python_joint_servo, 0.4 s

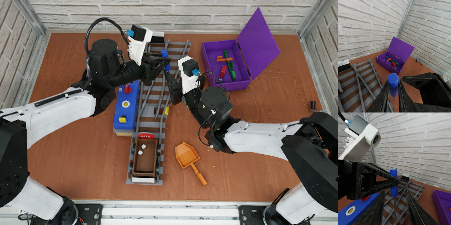R joints 42 100 42 60 10 0, 386 -4 202, 85 52 3, 52 -85 0, 43. L joints -24 97 58 27 32 -11, 414 23 214, 54 -82 -19, -76 -57 32, 17. Camera -6 6 716, 44 0 -90, 1 -100 0
right.servo_j([0.734, 1.744, 0.734, 1.054, 0.177, -0.009])
right.gripper.move(0.043)
left.servo_j([-0.423, 1.701, 1.014, 0.466, 0.550, -0.193])
left.gripper.move(0.017)

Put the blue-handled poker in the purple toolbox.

right.servo_j([0.728, 1.780, 0.763, 1.025, 0.167, -0.007])
right.gripper.move(0.044)
left.servo_j([-0.440, 1.703, 1.012, 0.471, 0.603, -0.194])
left.gripper.move(0.000)
